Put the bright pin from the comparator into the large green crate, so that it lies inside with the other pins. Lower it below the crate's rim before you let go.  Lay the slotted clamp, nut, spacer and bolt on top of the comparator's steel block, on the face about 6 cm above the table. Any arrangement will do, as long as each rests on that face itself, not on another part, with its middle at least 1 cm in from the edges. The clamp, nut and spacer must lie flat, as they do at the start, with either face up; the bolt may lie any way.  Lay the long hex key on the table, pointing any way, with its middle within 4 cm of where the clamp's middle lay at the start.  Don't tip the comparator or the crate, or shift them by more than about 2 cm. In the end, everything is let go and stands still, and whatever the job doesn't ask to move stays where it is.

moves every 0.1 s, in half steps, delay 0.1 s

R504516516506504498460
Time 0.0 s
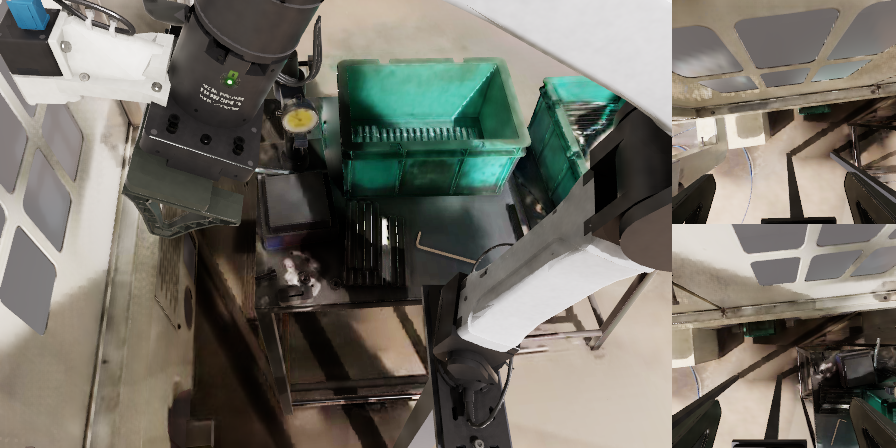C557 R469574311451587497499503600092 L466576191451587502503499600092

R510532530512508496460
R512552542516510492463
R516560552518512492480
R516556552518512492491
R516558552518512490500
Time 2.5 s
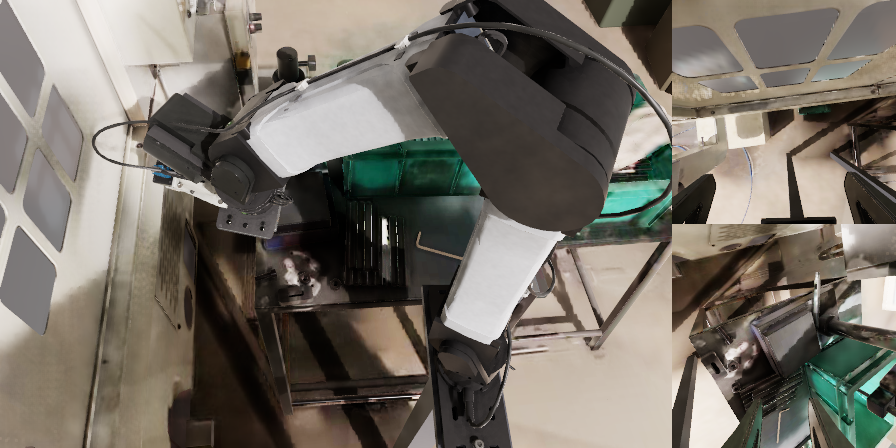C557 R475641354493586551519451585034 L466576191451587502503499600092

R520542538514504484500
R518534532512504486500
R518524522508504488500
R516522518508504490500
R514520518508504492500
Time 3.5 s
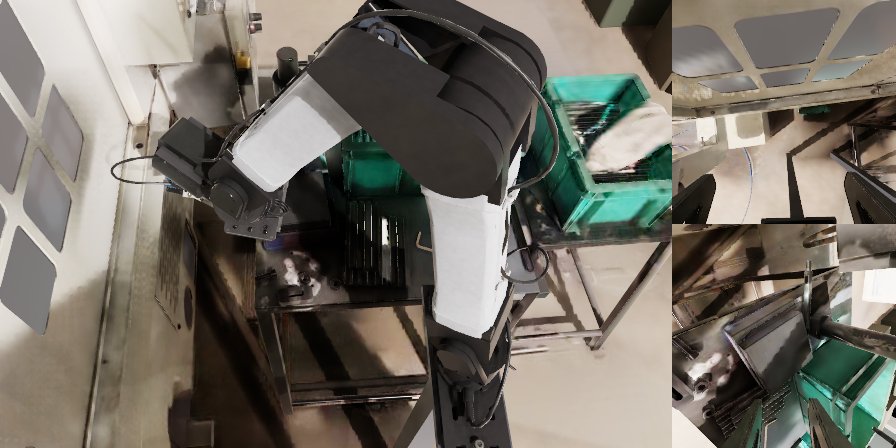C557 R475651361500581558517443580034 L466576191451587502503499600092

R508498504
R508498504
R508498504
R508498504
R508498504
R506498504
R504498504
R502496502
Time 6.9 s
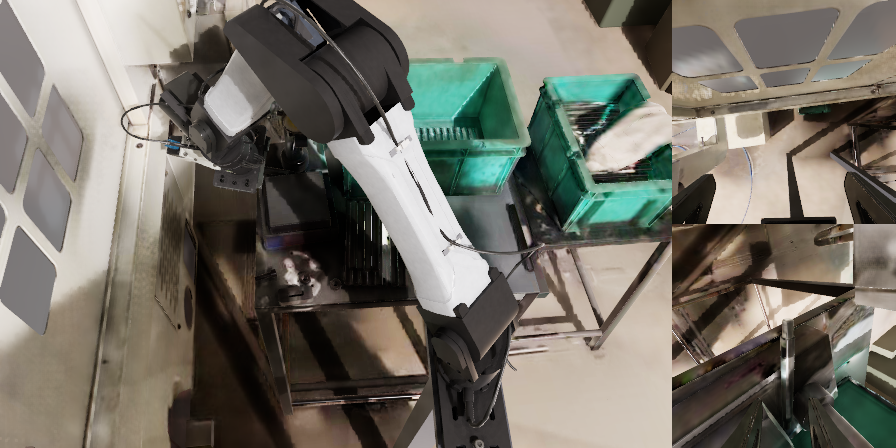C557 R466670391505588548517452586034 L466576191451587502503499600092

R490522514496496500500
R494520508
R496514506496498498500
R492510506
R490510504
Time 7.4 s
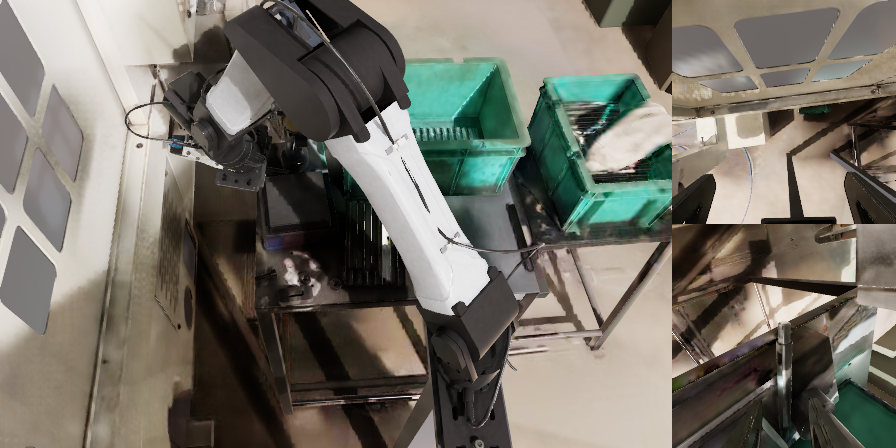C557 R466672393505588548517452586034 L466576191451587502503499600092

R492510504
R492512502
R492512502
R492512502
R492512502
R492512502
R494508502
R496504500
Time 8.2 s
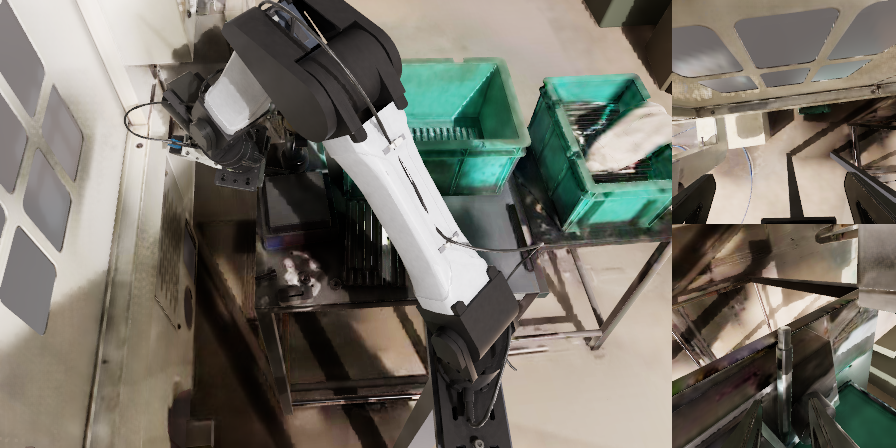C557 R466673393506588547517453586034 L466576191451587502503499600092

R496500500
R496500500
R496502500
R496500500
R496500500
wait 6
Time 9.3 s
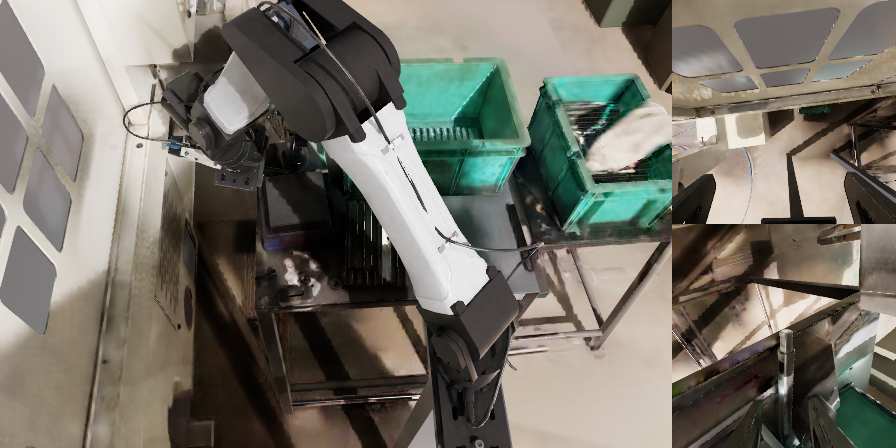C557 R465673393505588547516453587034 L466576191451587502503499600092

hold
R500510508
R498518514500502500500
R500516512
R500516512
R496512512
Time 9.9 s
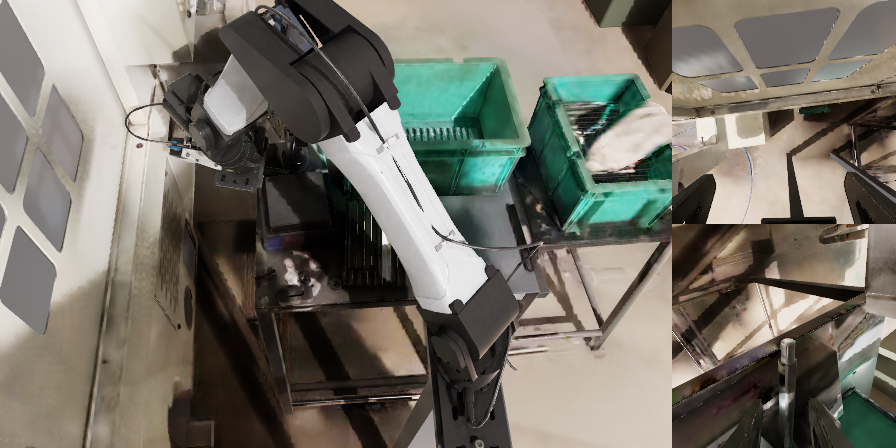C557 R465675394506589546516454587034 L466576191451587502503499600092

R496512512
R496512512500502500500
R494512514
R496512514
R498508504
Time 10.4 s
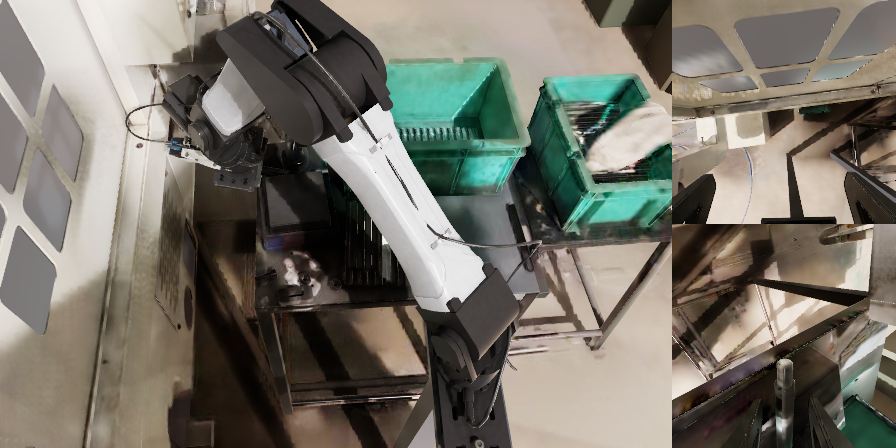C557 R464678397506589546517454587034 L466576191451587502503499600092

R500502498
R500498498502500500466
R498498498502500500466
R502498498502502500489
R504500496502502498489
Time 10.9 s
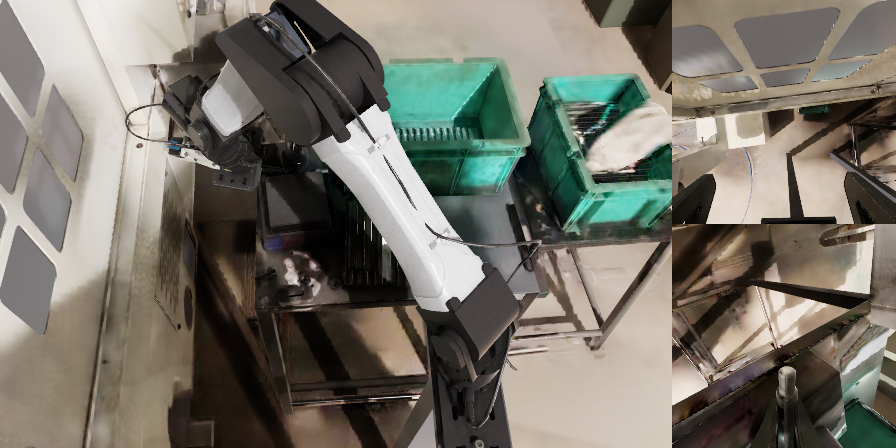C557 R463679397506589546517454587011 L466576191451587502503499600092

R504500496502502498489
R504500496
R504500496
R504500496
R504500496
R504500498
R506500498
R506500498
R506500498
R506500498
R506500498
R504500498
R504500498
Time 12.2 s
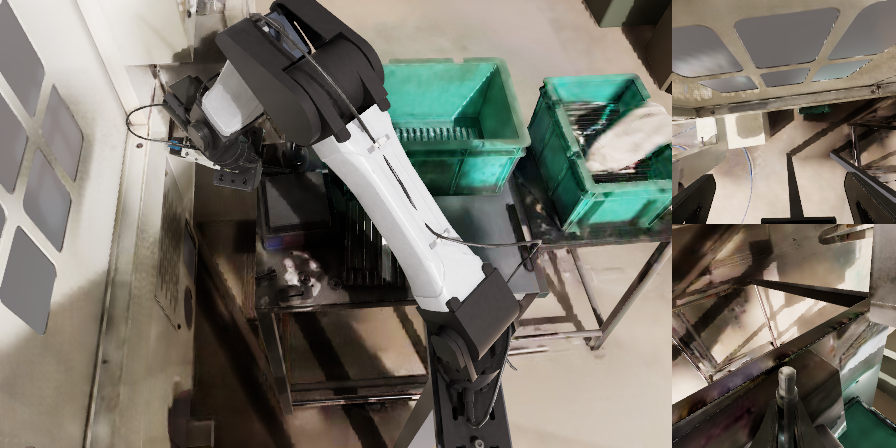C557 R463679397506589546517454587011 L466576191451587502503499600092

R504500498
R498460508504500504490
R490420518506498506490
R492412504506500506490
R490406492506500504490
R490408482508500506490
R492412472508502504490
R486402446508502506490
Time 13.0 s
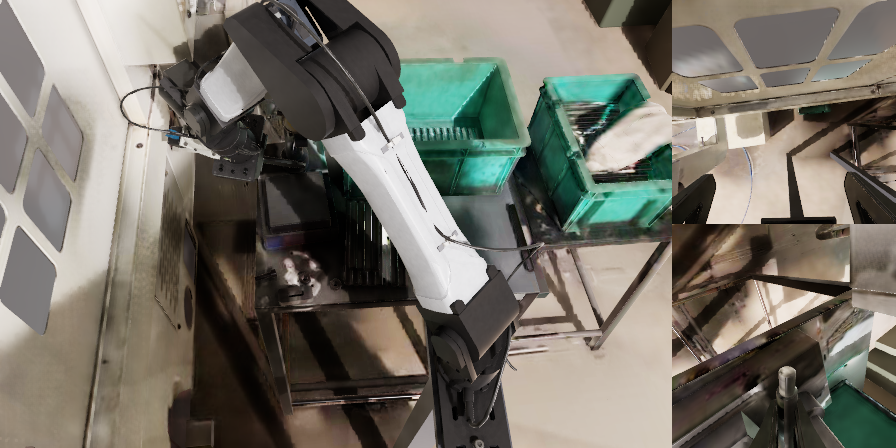C557 R466670395508589545517454587011 L466576191451587502503499600092

R481388430510502508490
R481400422512502510490
R481422424514502512490
R491448422510504508490
R513470426508504508490
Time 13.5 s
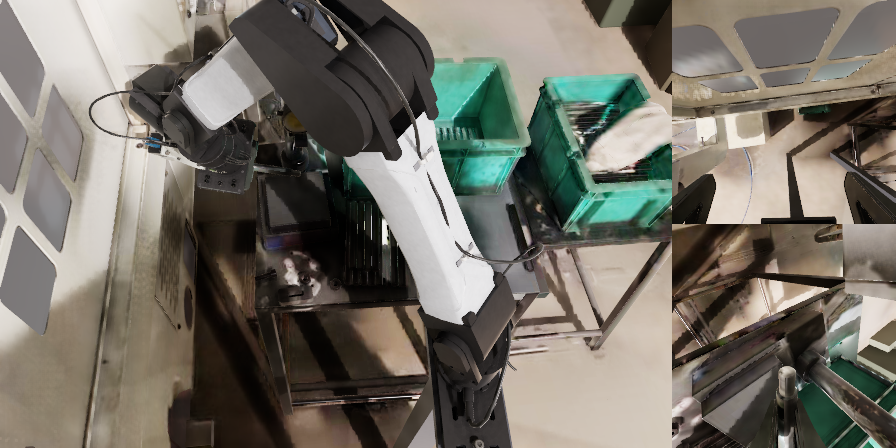C557 R464657379508588547516452586011 L466576191451587502503499600092

R529476432508504512490
R534476444510502514490
R544472460506500514490
R554472468502496514490
R564474472498494514490
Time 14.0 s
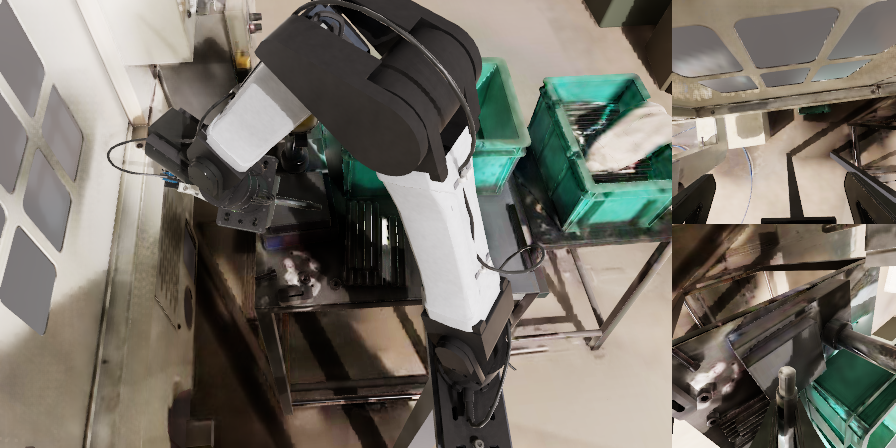C557 R474657365506587549518451585011 L466576191451587502503499600092

R542478484496494510490
R544478490496492508490
R550478490496490510490
R570474487496490510490
R542476494498490510490
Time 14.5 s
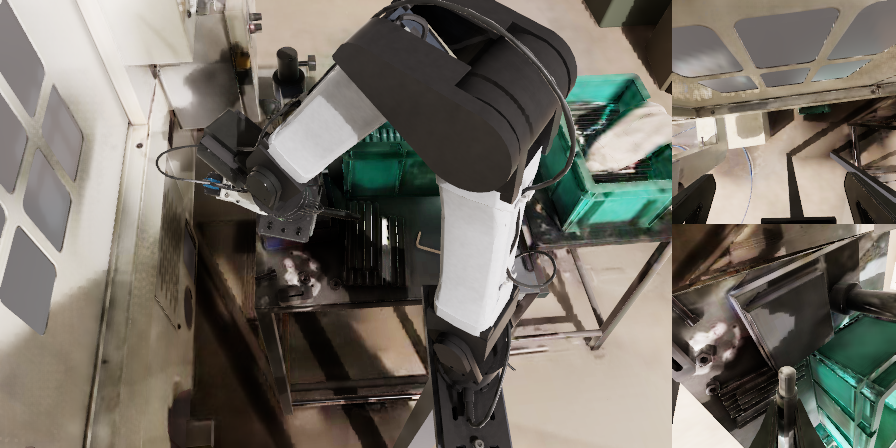C557 R488655360503588547519453586011 L466576191451587502503499600092

R538478498498488508490
R548480502496486508490
R568476501496488508490
R568474503496486508490
R566476500494482508490
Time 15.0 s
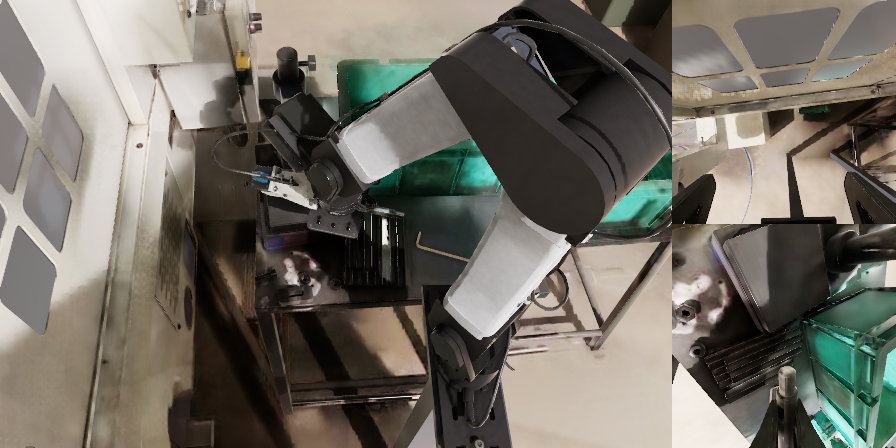C557 R503652360501589545521456587011 L466576191451587502503499600092

R568480497492480506490
R540486494492480506490
R530478510496480506490
R532470526498482510490
R544456540502484510490
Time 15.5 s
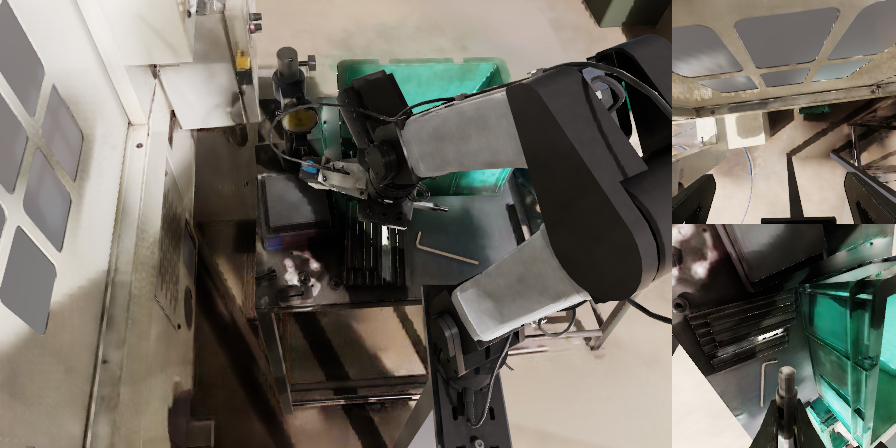C557 R518650361500592540520461590011 L466576191451587502503499600092

R524454542506482510490
R516456558504480510490
R521464570498482508490
R529472576494486506490
R521474582494486506490
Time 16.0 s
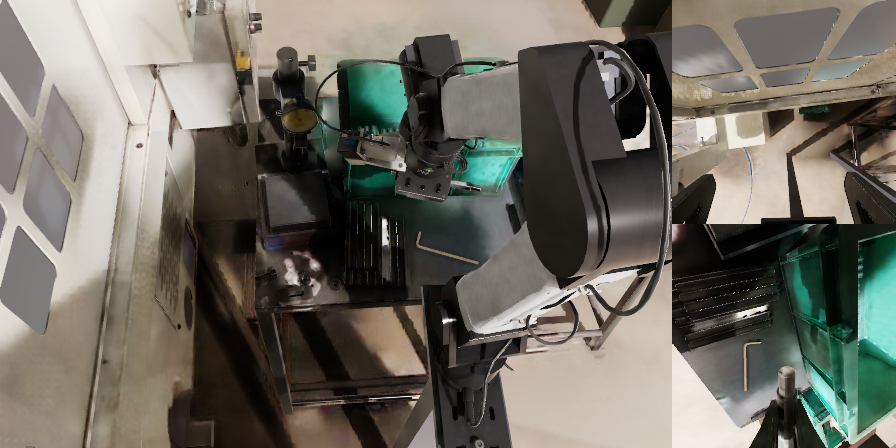C557 R530646369499594535520466592011 L466576191451587502503499600092

R515472588496486506490
R513468596498488506490
R505470572502490506490
R507472570502492504490
R511474576500494502490
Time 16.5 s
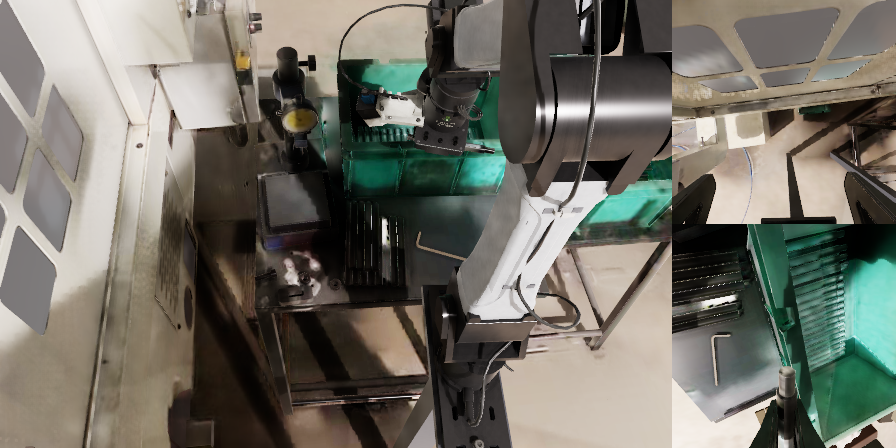C557 R535644383499596528518473594011 L466576191451587502503499600092

R519474594500498500490
R515476574
R515476572502498500490
R517476578498498500490
R521476594498498500490
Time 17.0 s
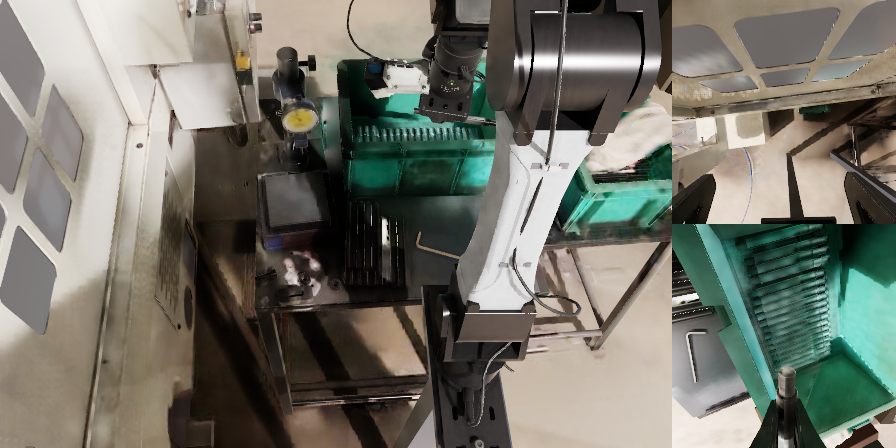C557 R538643396501597523519478596011 L466576191451587502503499600092

R515476572
R512484562504496500490
R510488556502496500490
R510492560
R510492552502498502490
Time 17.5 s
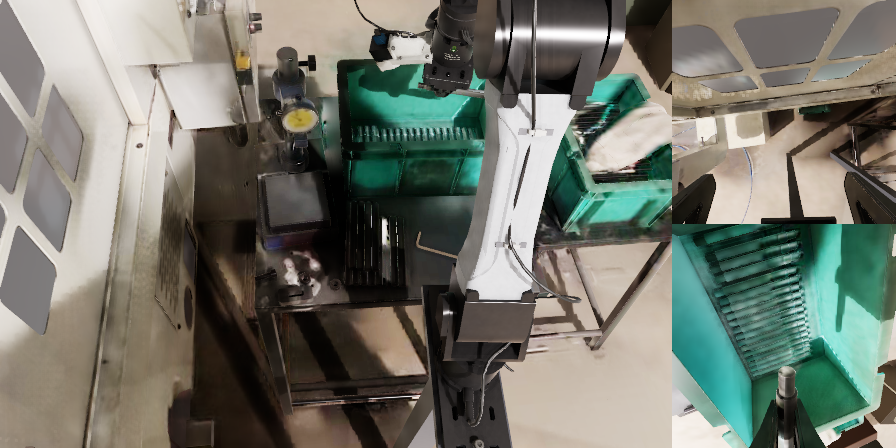C557 R541643408502598519519480596011 L466576191451587502503499600092

R508488540
R504490534
R502494528506498502490
R502498526506498502490
R502500528506498502490
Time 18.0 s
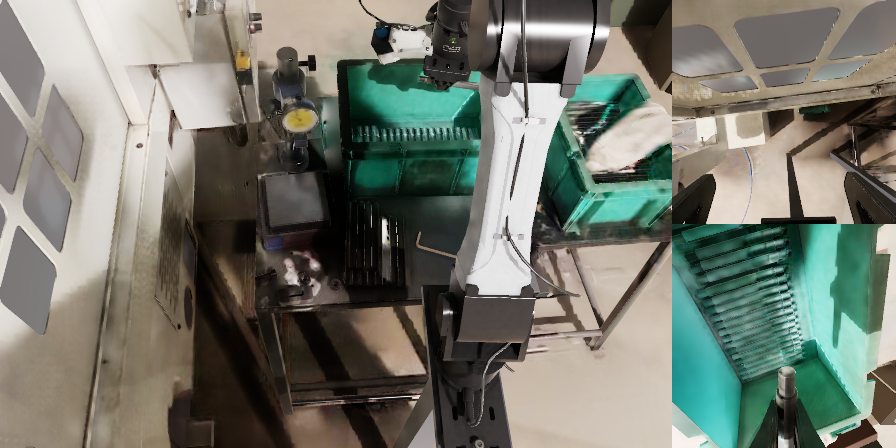C557 R542645413503598518520482596011 L466576191451587502503499600092

R500498532508498502490
R500492530508498502490
R496488524508498504490
R494484520506498506490
R494484520506498506490
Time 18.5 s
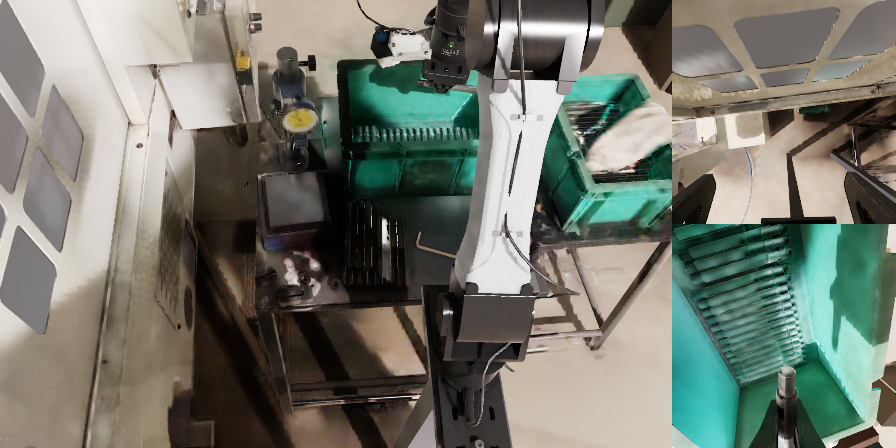C557 R542647414503598518520482596011 L466576191451587502503499600092

R494484520506498506490
R496486518506498506490
R496486516506498506490
R496486516506498506490
R496486516506498506490
R496486516506498506490
R496486516506498506490
R496488514504498506490
R496490510
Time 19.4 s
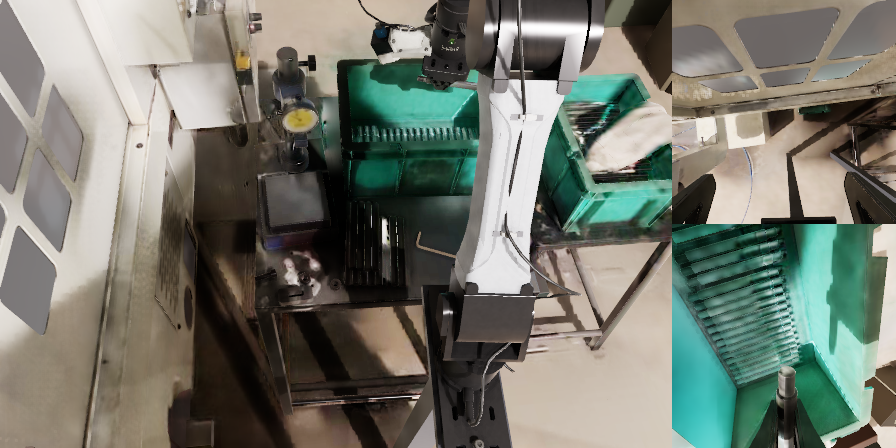C557 R542646416502598519520481596011 L466576191451587502503499600092

R496496504
hold
hold
hold
hold
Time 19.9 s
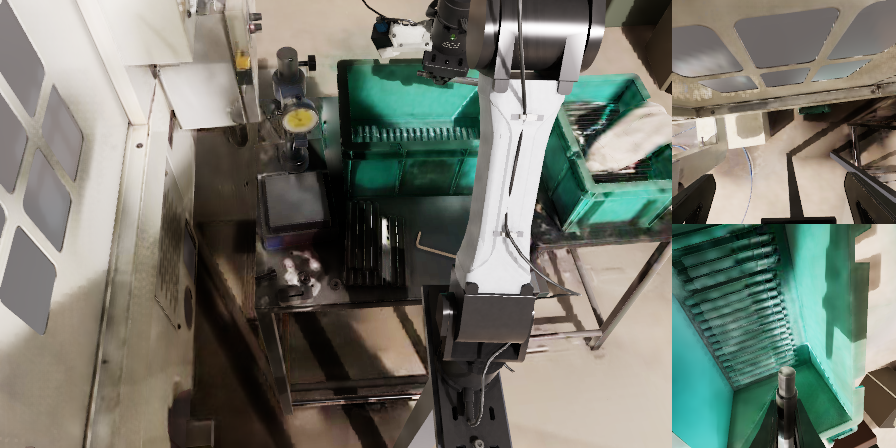C557 R541645417500598520520480596011 L466576191451587502503499600092

hold
hold
hold
R500526496
R498554492496502500490
R498582490
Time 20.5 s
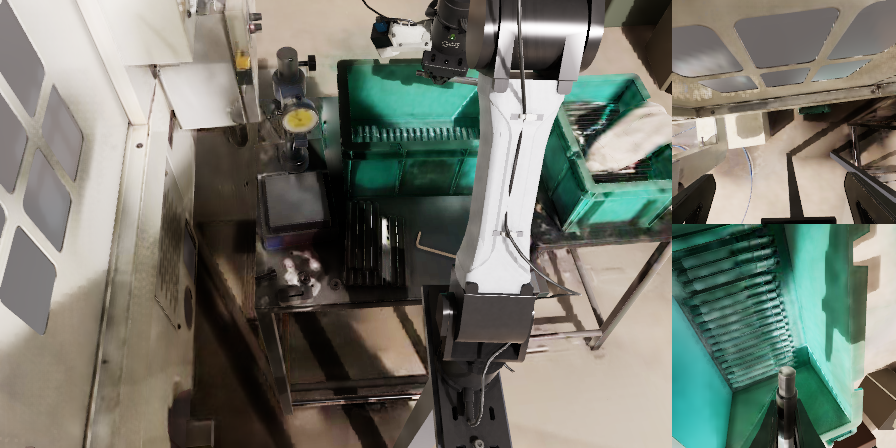C557 R541645418500598522520479596011 L466576191451587502503499600092

R498604480490502498490
R498596478490502498490
R498592478492502498490
R498590482
R498590480
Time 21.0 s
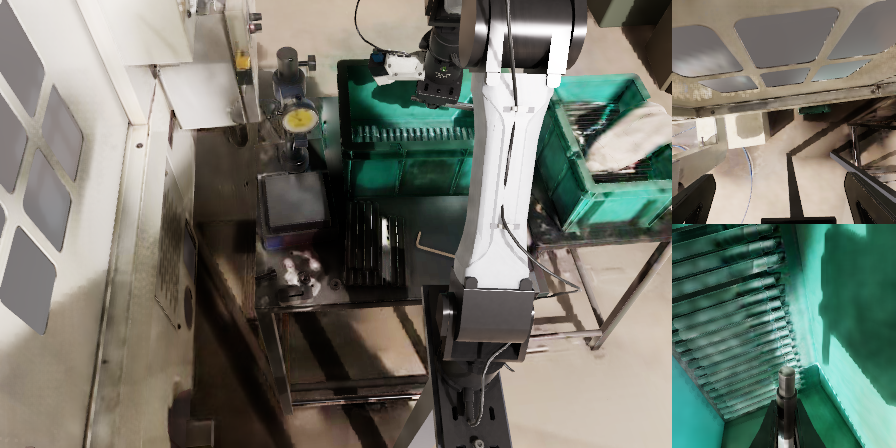C557 R541662419500598521520479596011 L466576191451587502503499600092

R498588472492502498490
R498576474492502498490
R498562476494502498490
R498548478
R498542478
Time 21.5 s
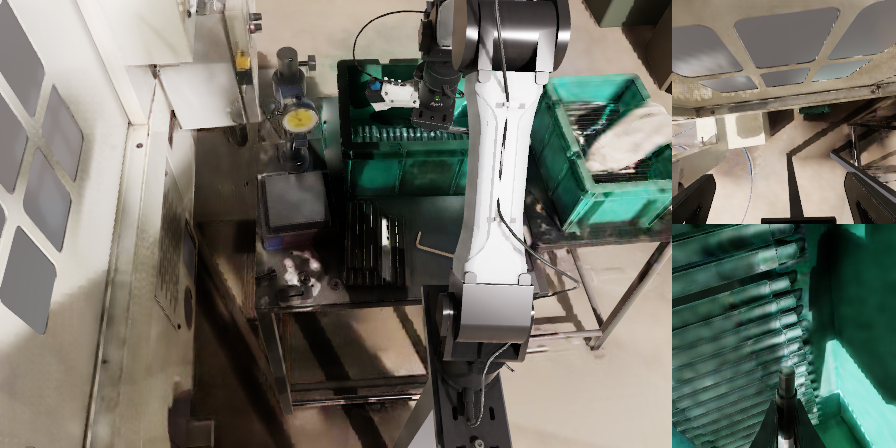C557 R541675419500598521520480596011 L466576191451587502503499600092

R498538478
R500538478
R498534476
R498520486496500498490
R496508494500500500490
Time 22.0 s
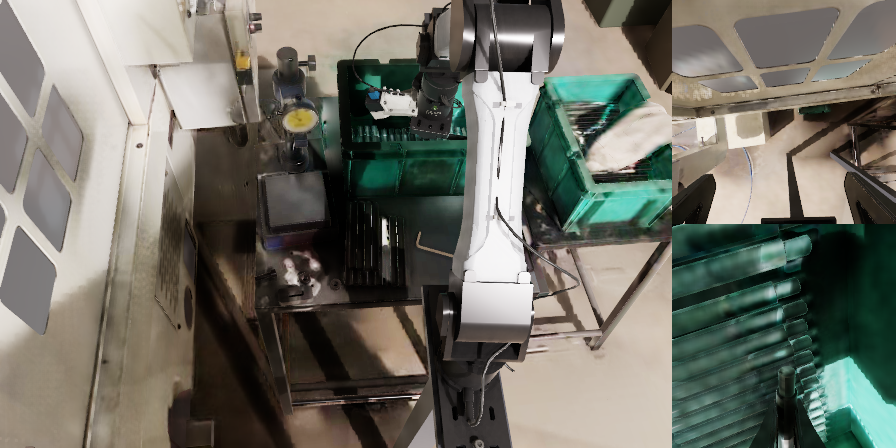C557 R541680418500598520520480596011 L466576191451587502503499600092

R496504496500500500514
R498502496500500498514
R496502496500500498511
R496502496
R498502496
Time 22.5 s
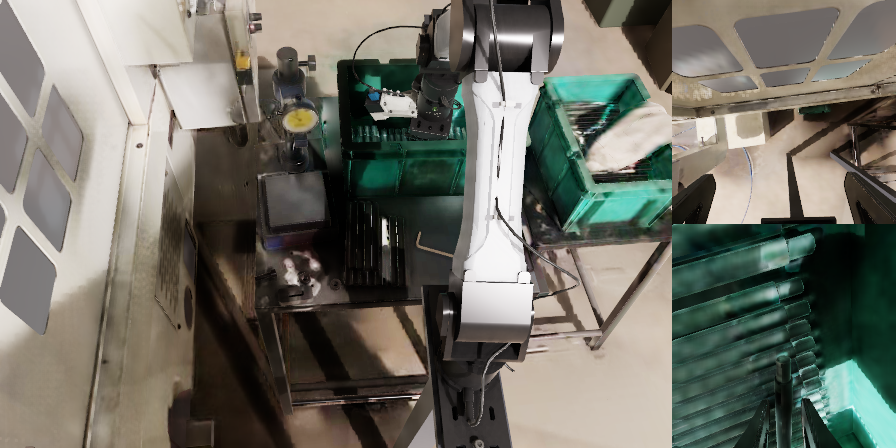C557 R541680418500598521520480596024 L466576191451587502503499600092

R498504496
R496502496
R498502496
R498502496
R496502496
R496504496
R498504496
R498502496
R496502496
R498502496
R498502496
R498502496
R498502496
R496504496
R498458506504500498500
R500412514510500498500
R500370514510500498500
R498334522516500498500
R498322522516500498500
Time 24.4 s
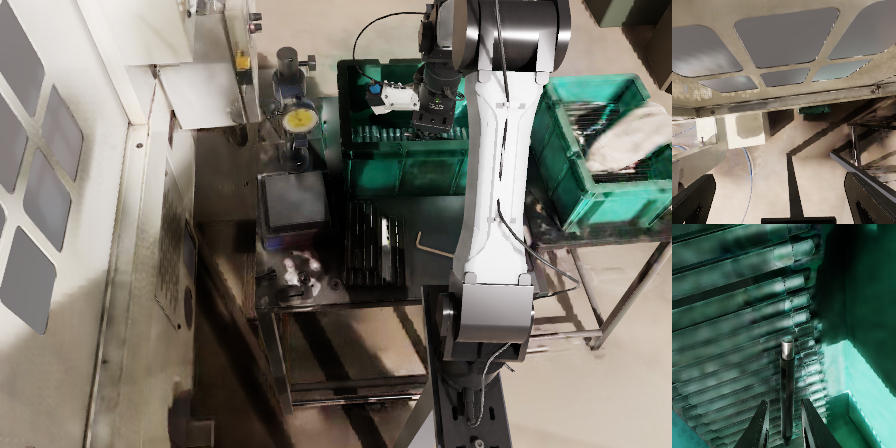C557 R541672417500598518520482596024 L466576191451587502503499600092

R498328518514500500500
R500356480508510506540
R500380444504520514540
R493414420504526522525
R489446408504532526508
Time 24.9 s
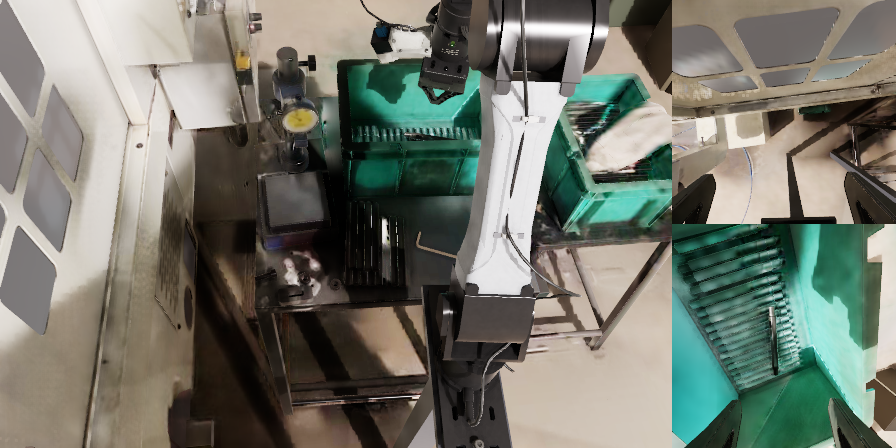C557 R541644413498598521524480595065 L466576191451587502503499600092

R483468416502530526500
R479476418502530526500
R479474418504530528500
R479472414504530528500
R469474418506530528500
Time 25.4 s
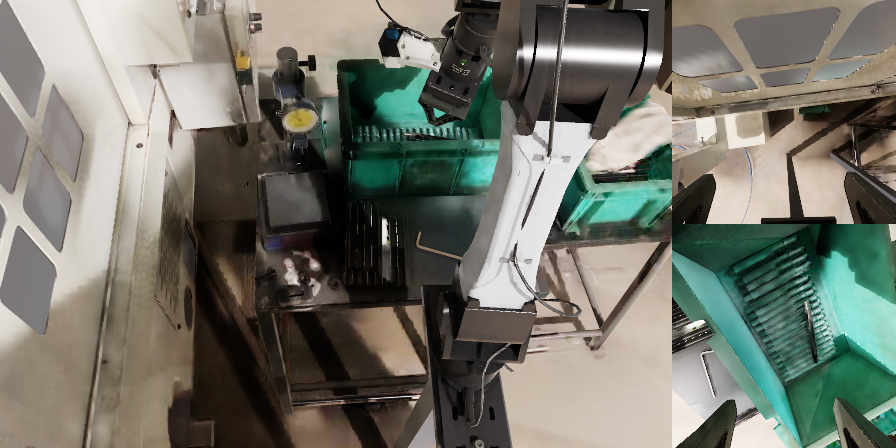C557 R540639396488597522541484590070 L466576191451587502503499600092

R461480418506528528500
R455484420504528528500
R447490422504528530500
R443494424504530530500
R439498426504526528500
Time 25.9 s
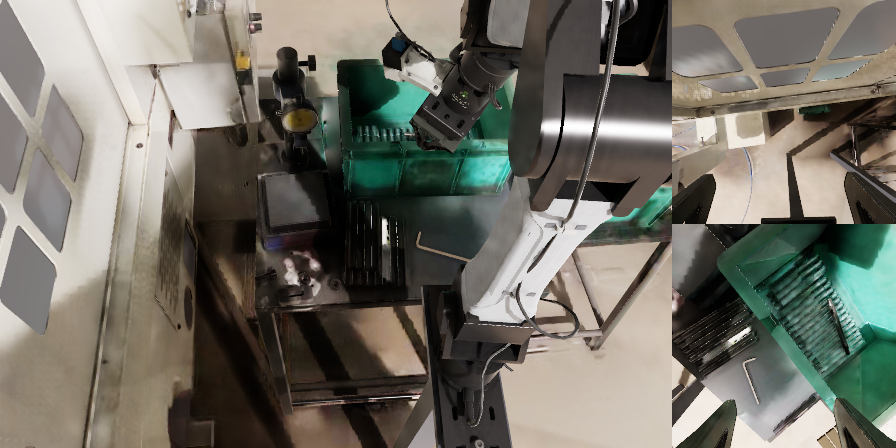C557 R535635380479593530557487581070 L466576191451587502503499600092

R435504430504528528500
R431510431506532526500
R436514436502530524500
R434518442502532524500
R432522449504532522500
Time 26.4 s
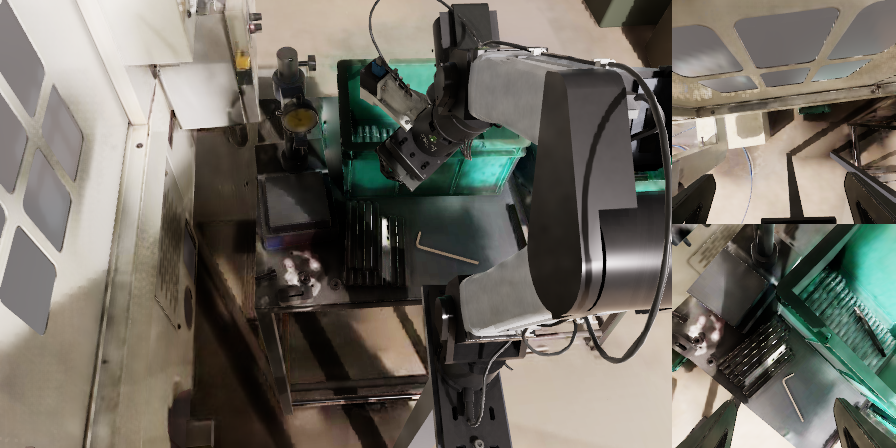C557 R523636368471587539569491572070 L466576191451587502503499600092

R428528447504534522500
R432530447502536522500
R438530450502540522500
R442530454504540520500
R450538456504542518500
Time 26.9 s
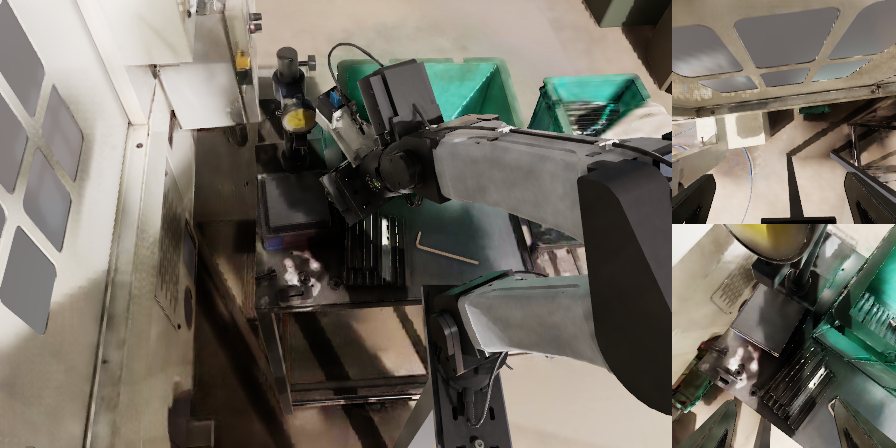C557 R505640359463579549577497564070 L466576191451587502503499600092

R458546458506544514500
R466554458504546512500
R494542472502540506500
R498542478508542508500
R486544478518542514500
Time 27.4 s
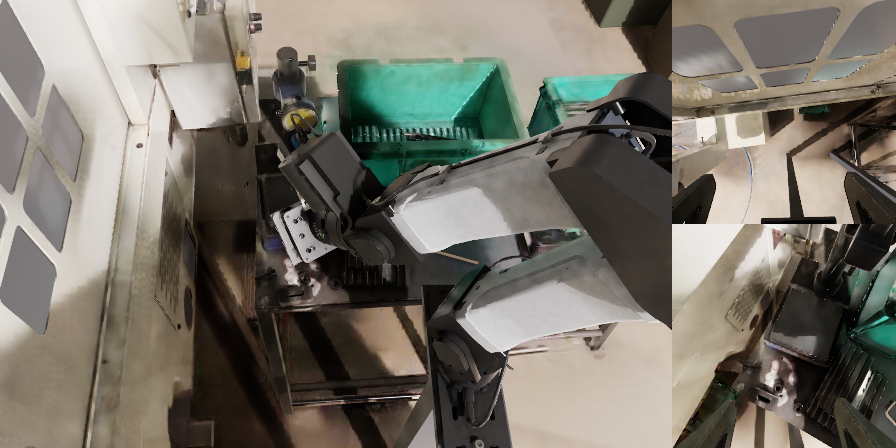C557 R491646350462572558585502553070 L466576191451587502503499600092

R488552472516538510500
R508564474516542508500
R510564482524544512500
R518564484522542510500
R530566488524540510500
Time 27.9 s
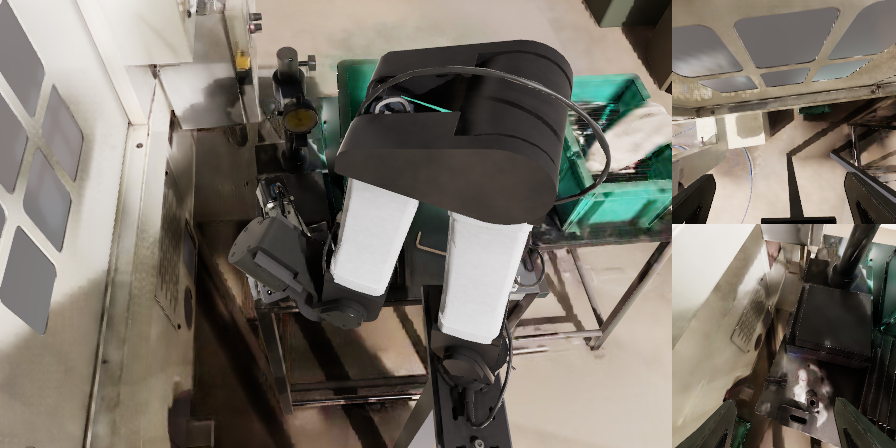C557 R483659343466563570591505541070 L466576191451587502503499600092

R518556494528538516500
R514556494526534514500
R514526502520528512500
R516514506520524512500
R516512506518522510500
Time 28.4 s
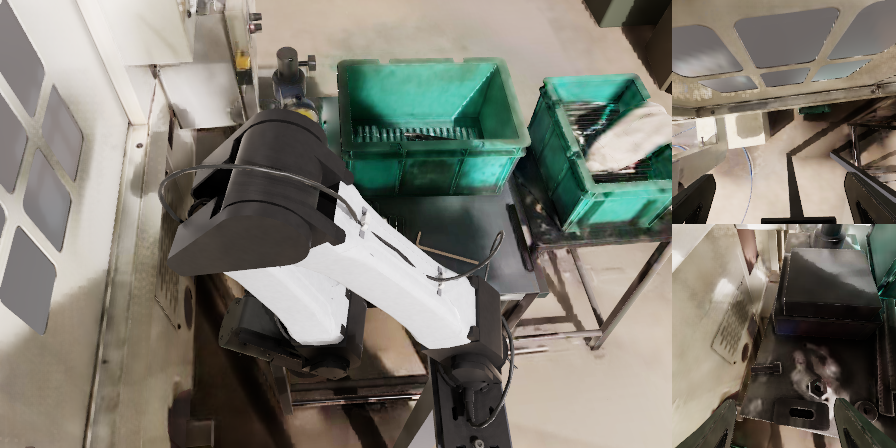C557 R483674340476553581597505526070 L466576191451587502503499600092

R518522500516518504500
R518516500514516504500
R518508502514512504500
R518504504512510502500
R518502506510510500500
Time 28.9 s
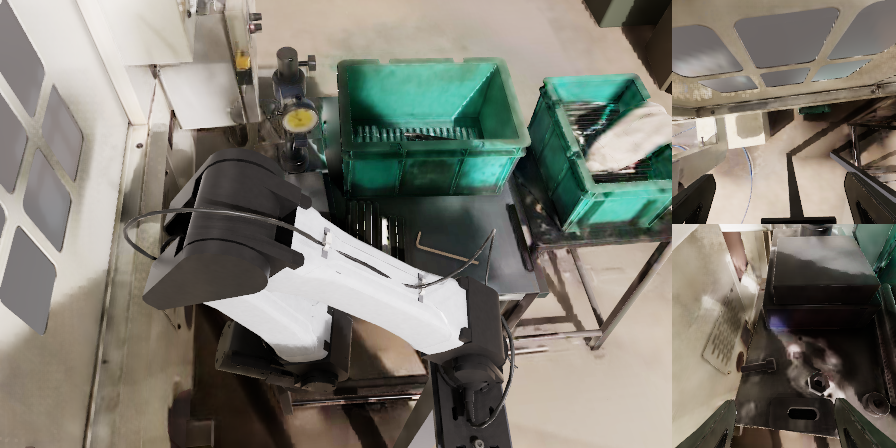C557 R485681339481549585598504520070 L466576191451587502503499600092

R516500508508508500500
R518502508508508500500
R518500508508508498500
R514498504506506500500
R510494502506502500500
